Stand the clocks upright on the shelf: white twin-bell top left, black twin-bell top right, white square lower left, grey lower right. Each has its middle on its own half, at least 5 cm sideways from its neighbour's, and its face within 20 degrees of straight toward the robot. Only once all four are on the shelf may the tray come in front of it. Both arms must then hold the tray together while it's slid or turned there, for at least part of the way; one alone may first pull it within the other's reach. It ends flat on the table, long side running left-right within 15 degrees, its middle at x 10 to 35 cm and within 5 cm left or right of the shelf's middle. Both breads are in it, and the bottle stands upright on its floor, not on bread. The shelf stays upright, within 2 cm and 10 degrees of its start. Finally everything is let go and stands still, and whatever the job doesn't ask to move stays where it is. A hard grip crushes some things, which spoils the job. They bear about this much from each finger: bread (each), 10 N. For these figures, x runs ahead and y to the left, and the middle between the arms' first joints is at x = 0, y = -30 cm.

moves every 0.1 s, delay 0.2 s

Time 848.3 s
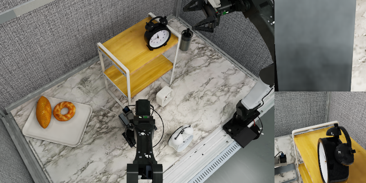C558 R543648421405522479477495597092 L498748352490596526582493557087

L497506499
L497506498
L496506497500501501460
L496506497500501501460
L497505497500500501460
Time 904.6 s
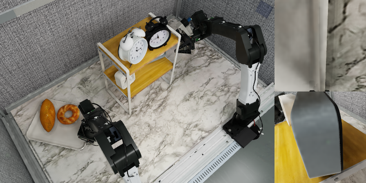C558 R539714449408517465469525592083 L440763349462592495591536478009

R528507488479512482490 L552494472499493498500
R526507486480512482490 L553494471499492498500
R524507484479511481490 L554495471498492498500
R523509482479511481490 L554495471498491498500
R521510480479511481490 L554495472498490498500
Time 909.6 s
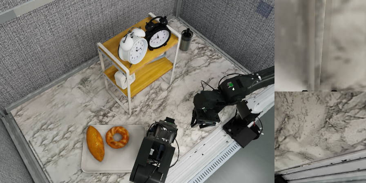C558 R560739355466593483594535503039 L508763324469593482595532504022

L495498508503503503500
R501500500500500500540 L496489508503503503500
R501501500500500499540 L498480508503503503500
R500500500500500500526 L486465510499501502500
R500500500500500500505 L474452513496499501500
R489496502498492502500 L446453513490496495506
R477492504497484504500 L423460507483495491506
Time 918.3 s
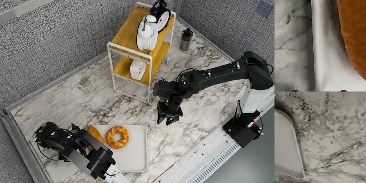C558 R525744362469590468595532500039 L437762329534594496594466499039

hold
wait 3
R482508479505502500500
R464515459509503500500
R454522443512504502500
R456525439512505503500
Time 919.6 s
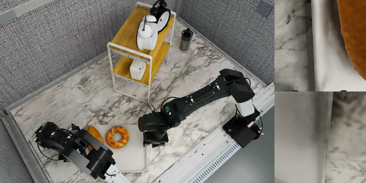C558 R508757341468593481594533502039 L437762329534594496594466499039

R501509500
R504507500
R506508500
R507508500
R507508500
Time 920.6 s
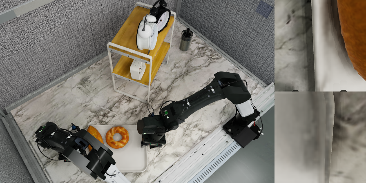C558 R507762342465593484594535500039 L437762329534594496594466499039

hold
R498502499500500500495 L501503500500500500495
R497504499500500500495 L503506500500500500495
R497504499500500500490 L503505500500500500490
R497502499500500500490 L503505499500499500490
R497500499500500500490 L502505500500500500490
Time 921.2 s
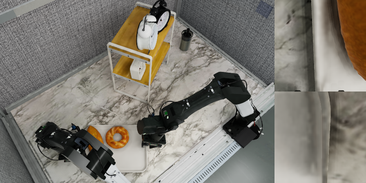C558 R507763342466593485594534500033 L437762329534594496594466499033

R497499499499500501490 L502505500500500500490
R496498498499500501490 L501505500500500500490
R496498498499500501490 L502505500500500500490
R497498499500500500492 L501504500500500500492
R498499499500500500494 L501503501500500500494
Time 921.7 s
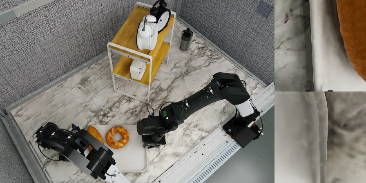C558 R506764342466593485594534499014 L437763329534594496594466499014

R500499499500500500495 L501502501500500500495
R500499499500500500495 L501502501500500500495
R499499499500500500495 L501502501500500500495
R502495500497499499505 L503497499497499499505
R504491501494498499500 L506493498494498499500
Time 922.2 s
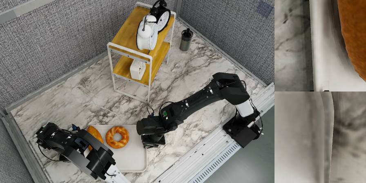C558 R506764342466593485594535499009 L437763329534594496594466499009

R508491503494496499500 L511493496494496499500
R513491503494494499500 L516493494494495499500
R522492507495491499500 L527493490495491498500
R529492510495488499500 L536494487496489497500
R535492514495486499500 L545494486496486497500
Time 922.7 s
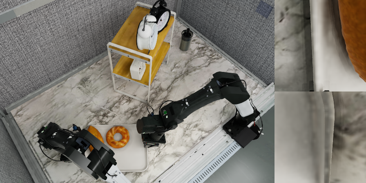C558 R507764343467593483594534502009 L439763328533594495594467502009

R538492518496484500500 L550494488497484497500
R539493522496484501500 L553494492498483497500
R538493524497484501500 L553494495499483497500
R536493526497485502500 L552495499500483497500
R536493527497485502500 L551495501501483497500
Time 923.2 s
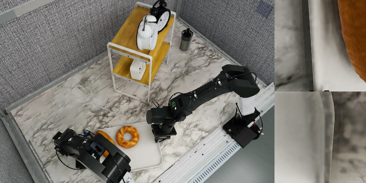C558 R521763349473593475593531518010 L456763322534594497593467518009

R536493528498486502500 L552495505501484496500
R536493529498487502500 L552495508501484496500
R535493530498488502500 L552495511501485496500
R535493531498488503500 L552495513502485496500
R534493532498488503500 L551495516502485496500
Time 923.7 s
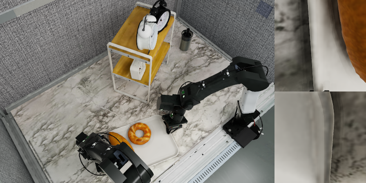C558 R535763360480593469589531534010 L476763322533594503588468534009

R534492533499489503500 L550495518501485496500
R533492534499490503500 L549495522501486495500
R533493534499490504500 L548495524500486495500
R533493535499491504500 L546495527501487495500
R532494535500492504500 L545495528501487496500
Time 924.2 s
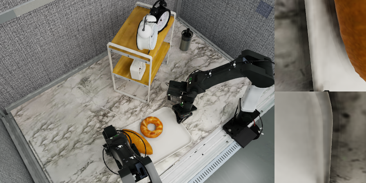C558 R549763373485593466583530546010 L496762327532594508583468545009

R530494532500493504500 L540496528501488496500
R528494529500493503500 L536496528501489496500
R524495525500495504500 L529497528501491497500
R522496522501496504500 L524498528502493499500
R518499517502497504500 L518500526503494500500
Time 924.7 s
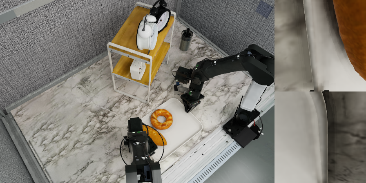C558 R560763387487592464579532553010 L513762335533594512577466554009

R516501513502498505500 L514502524504496502500
R512500507502499504500 L507502519503497503500
R509499503501500503500 L502501517503498503500
R506499501 L498501515503498503500
R505499499 L497501514503499503500
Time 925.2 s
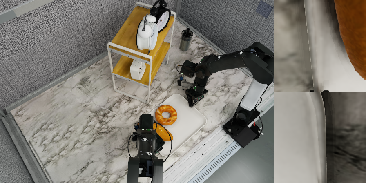C558 R565763394484593466575534557009 L520762339533593514574465557008

R505499499 L497501514503499503500
R505500499 L497501514503499503500
R505499499 L497501513503499503500
R504500499 L497501513503500503500
R503500498 L497501512503500503500
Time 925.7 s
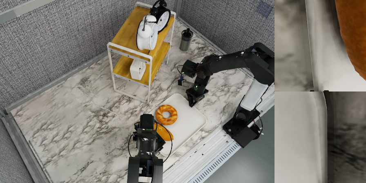C558 R565763394483593467574534557009 L520762339533593514574465558008

R502500498 L497501510503500502500
R501500497 L497501508503500502500
R501500497 L497501508503500502500
R500500497 L497501508503500502500
R500500497 L497501508503500502500
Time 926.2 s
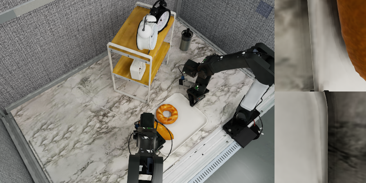C558 R566763395482593467575534557008 L520762340533593513574466558008

R500500497 L497501508503500502500
R500500497 L497501508503500502500
R501500497 L497501508503500502500
R501500498 L497501508504500502500
R501500498 L497501507503500502500
R501500498 L497501508504500502500
R501500498499500499514 L497501508504500502515
R501500498499500499514 L497501508504500502515
R500500499499499500509 L497501505503500502510
R498500502 L499500497
R497500503 L500500493
R497501503 L500500492497500499500
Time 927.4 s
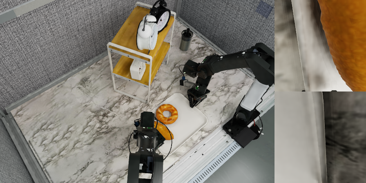C558 R567763393483592465576534555022 L520763344531593519575464556022

R497501503502498501500 L500500492497500499500
R497500503 L500500493497500499500
R499492504 L498491493
R500484505 L497482494
R496471512504501506500 L497466502505501499500
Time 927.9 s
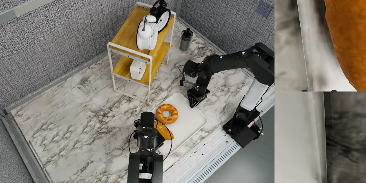C558 R567763393484592465576535555022 L519763343530594517575466557022

R492460519506502510500 L497452512511503498500
R483463543514506522507 L492445529525506498507
R476472561520509532507 L489444539536509498507
R471481573527508538512 L488453550545513501511
R466486578532504542508 L489459561552517503508
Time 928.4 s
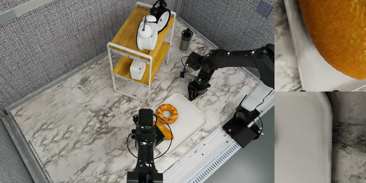C558 R564754401471592473574539555026 L518749346531590529576458550027

R464483578536500541512 L491472567552520507512
R463476579540497541508 L492475571553521510508
R466471576543495537500 L493476571553521513500
R470468572545495534500 L493476568553520515500
R475462567547495530500 L493474562553518518500
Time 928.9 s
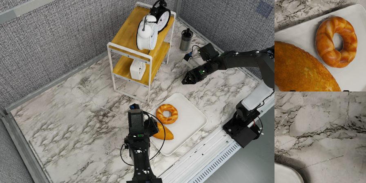C558 R557753427434575505560548564043 L513743363536568564583445512044

R478457564549495528500 L493471557553516520500
R482453560551496525500 L492469551554514523500
R485452556552497523500 L491468548555512525500
R481460547546498519500 L495471545551509524500
R476467540540499516500 L499474543547507523500
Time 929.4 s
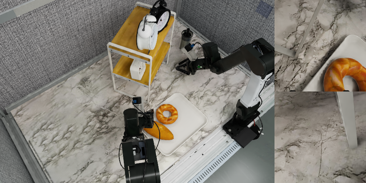C558 R550749449416545530545528585043 L510747382540541582590464474044

R472471532530499513500 L505472543538505517500
R471472527522501510500 L509471543530503512500
R474475520516501508500 L511473534522502508500
R478481516511502506500 L510481527515501505500
R488486513508503505500 L504489516510500503500
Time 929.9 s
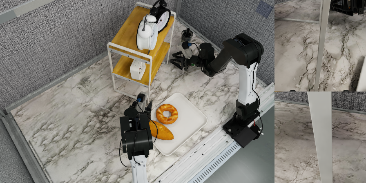C558 R542748461410524538540506591043 L511748397541518590591493460044

R494488509506503504500 L501492510507500502500
R498487508506503504500 L499493505506500502500
R498486507505503503500 L499492505507500502500
R498487507505503503500 L500492505506500502500
R498488507505503503500 L500492505506500502500
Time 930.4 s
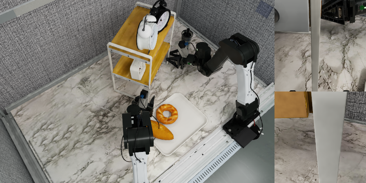C558 R539747463410520538539503592043 L513746401542514590591496459044

R498488506504502503500 L500493504506500501500
R498491504503501503500 L500494503504500501500
R499495502 L500497501
L500497500
L500498500
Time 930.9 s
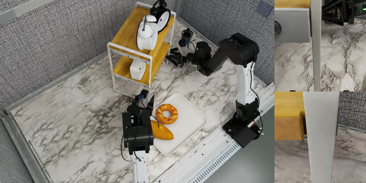C558 R538744464410517541541499591043 L512745402541510591591500459044

R500502499
R500502499
R500502499
R500502499
hold
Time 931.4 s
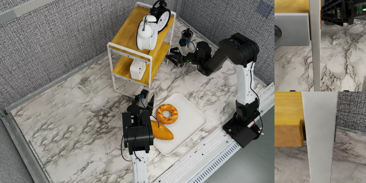C558 R538743464410516541541500591043 L512744402541510591591500459044

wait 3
R500501500500500499494 L500499500500500500494
R500501500500500499494 L499499501500500500494
R500501500500500499488 L499499501500500500488
R500501500500500499488 L499499501500500500488
R500500500500500500488 L499500500500500500488
R500500500500500500488 L499500500500500500488
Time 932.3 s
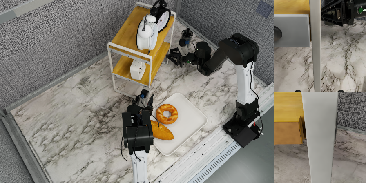C558 R538744464410516541541500591031 L512744402541509591591500459032

R500499500501500500488 L499500500500500500488
R500499500501500500489 L499500500500500500489
R500499500501500500491 L500500500500500500492
R501499501500500500493 L500500500500500500494
R501499501500500500495 L500500500500500500495
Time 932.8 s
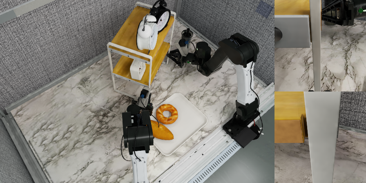C558 R538744464410516541541500591012 L512744402541509591591500459009

R501499501500500500495
R501499501500500500504
hold
R501499499500501500500 L499500499500501500504
R501500496500502500500 L497500497
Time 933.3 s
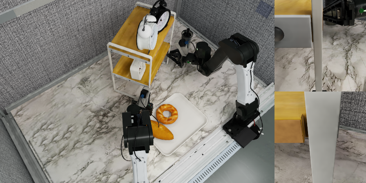C558 R538744464410516541541500591012 L512744402541509591591500459004

R502500492500504500500 L496500495500504500500
R503500489500505500500 L494501492500506500500
R504500483500507500500 L491501489500507500500
R504500480500507500500 L489501486500508500500
R504500478500508500500 L488501485500508501500
R504500478500508500500 L488501484500508501500
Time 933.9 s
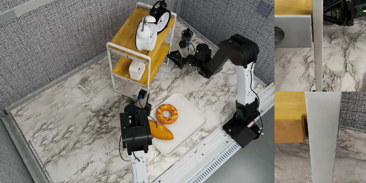C558 R539744462412516545546500589012 L511744401545509589589500455004

R504500478500508500500 L488501484500508501500
R503500477500508500500 L488501484500508501500
R503500477499507500500 L487501485499508501500
R503500477499507500500 L487501485499509501500
R503500477499507500500 L487501485499509501500
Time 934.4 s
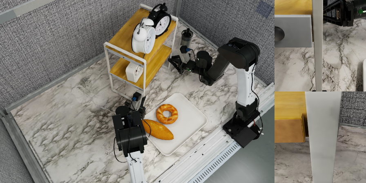C558 R540744455418516554555500584012 L506744397553509584585500447004

R504500477500507500500 L488501486500509501500
R504500477500507500500 L488501486500509500500
R504500477500507500500 L489501487500509500500
R503500477500507500500 L488501487500509501500
R503500477500507500500 L488501487500509501500
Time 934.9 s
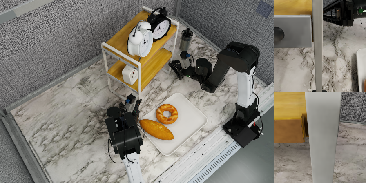C558 R540744448423516562563500578012 L501744393561509579579500439004

R503500476499507500500 L488501487500509501500
R503500476499507500500 L489501487500509501500
R503500477499506500500 L490501488500509500500
R503500479500506500500 L491501489500508500500
R503500484500504500500 L494501491500506500500
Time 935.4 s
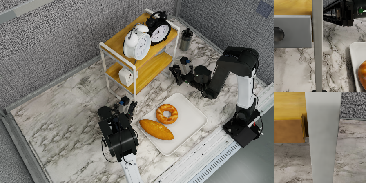C558 R540744441430516569570500571012 L496744390568509573573500432004

R503500485500503500500 L495501492500506500500
R503500486499502500500 L495501492500505500500
R502500486 L496501492500505500500
R502500486499502500500 L496501492500505500500
R501500485 L495501491500505500500
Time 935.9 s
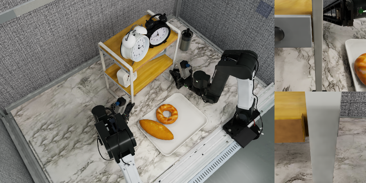C558 R540744436435516574575500566012 L493744388572509568569500427004

R501500487 L496501492500504500500
R501500488500500500500 L497501492500504500500
R501500488500500500500 L497501492500504500500
R501500489 L497501493500503500500
R501500491 L498501493
